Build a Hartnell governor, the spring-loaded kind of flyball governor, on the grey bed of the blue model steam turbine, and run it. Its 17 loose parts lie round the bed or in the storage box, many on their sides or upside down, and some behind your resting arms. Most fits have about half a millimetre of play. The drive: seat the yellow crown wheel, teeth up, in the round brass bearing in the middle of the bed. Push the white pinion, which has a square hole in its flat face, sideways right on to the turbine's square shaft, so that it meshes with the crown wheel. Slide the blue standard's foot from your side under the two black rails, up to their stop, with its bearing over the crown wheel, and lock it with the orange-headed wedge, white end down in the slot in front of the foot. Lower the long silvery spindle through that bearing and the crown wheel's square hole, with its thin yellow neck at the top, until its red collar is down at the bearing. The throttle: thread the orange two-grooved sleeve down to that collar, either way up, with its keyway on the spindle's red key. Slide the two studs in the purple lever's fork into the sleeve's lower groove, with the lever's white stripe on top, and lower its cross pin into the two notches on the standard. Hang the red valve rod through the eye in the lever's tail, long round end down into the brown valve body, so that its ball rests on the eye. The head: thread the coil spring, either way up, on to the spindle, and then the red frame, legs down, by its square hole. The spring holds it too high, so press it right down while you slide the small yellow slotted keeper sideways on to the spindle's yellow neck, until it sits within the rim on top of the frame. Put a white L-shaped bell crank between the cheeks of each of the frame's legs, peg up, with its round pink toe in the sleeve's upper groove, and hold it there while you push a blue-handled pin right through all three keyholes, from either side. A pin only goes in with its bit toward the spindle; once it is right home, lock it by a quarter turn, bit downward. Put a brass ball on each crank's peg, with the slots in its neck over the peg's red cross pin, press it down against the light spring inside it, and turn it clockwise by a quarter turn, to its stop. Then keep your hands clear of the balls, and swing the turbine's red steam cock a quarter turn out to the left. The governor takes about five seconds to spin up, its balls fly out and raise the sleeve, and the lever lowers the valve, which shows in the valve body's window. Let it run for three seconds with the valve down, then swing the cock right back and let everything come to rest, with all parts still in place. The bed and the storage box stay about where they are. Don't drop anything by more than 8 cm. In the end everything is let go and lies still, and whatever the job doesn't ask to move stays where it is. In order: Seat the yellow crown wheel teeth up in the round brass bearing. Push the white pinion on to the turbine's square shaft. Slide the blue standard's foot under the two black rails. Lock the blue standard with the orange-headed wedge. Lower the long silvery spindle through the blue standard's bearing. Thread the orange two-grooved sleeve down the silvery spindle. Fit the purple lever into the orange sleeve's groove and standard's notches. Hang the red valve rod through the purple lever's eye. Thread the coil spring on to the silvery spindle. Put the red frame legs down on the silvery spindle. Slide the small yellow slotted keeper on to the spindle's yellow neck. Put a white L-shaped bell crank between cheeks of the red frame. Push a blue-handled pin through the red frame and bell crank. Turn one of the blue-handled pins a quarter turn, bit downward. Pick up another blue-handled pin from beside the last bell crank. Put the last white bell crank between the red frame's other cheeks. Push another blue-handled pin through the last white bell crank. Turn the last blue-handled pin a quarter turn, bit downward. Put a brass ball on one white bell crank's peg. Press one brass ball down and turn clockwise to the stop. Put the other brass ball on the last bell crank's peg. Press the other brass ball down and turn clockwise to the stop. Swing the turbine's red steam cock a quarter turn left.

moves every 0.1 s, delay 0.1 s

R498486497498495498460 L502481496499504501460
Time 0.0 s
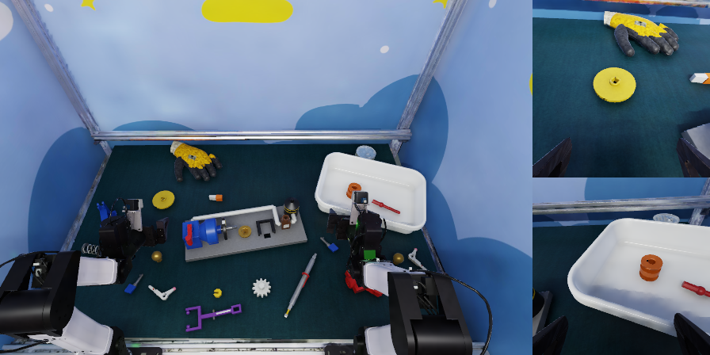C550 R562695381498537593600503501095 L410707379513548587599491491096

R497471493496490496460 L504461492499509502460
R494466487495485495467 L510449485500515503467
R490470482494481495488 L512449481500519504488
R488494480490483496493 L514475478496518503493
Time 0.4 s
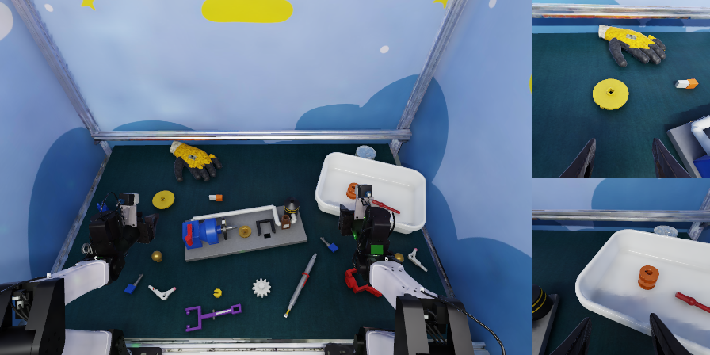C550 R563685380493537593600500508049 L411694376518546587598493483049

R485507474488481496500 L517489470493519502500
R483505471489480497500 L519488466494521502500
R485497475493482498500 L517482471498519501500
R482490474497480499500 L519475470502520501500
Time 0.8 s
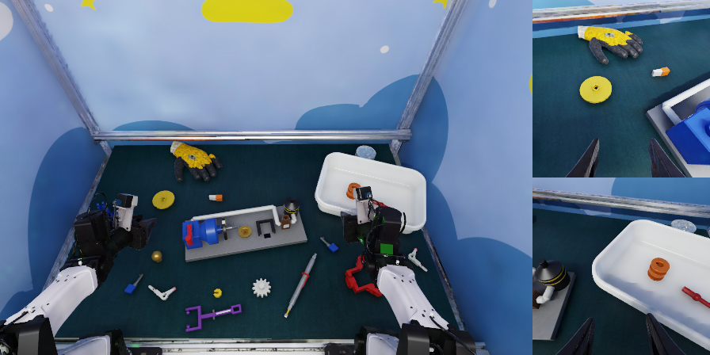C550 R561685373481546587597497523045 L414689368530550581595494468046

R481490472497479499500 L521476467502521500500
R482492473497481500500 L519478469502519500500
R480489471499480501500 L521475467504519499500
R478488468500479502500 L523475464505520499500
